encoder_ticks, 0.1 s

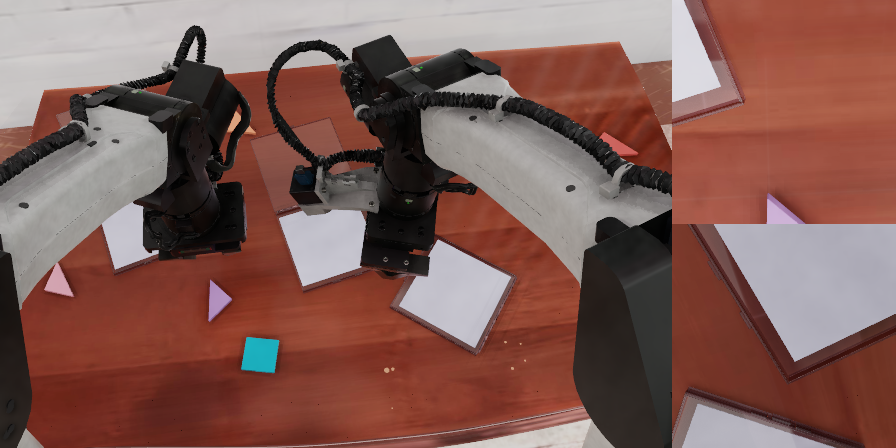R joints 26 107 83 -63 -2 -55, 317 -68 87, 2 5 -100, 99 -14 2, 93. L joints -16 101 69 -55 0 -23, 309 140 64, 5 -2 -100, 12 -99 2, 38. Camera 4 -2 705, 46 0 -89, 0 -100 0
2348,3270,2987,1333,2028,1419,93,1864,3198,2836,1417,2048,1786,38

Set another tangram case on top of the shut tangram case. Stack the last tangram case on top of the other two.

2348,3270,2987,1333,2028,1419,90,1915,3274,2949,1346,2048,1762,40
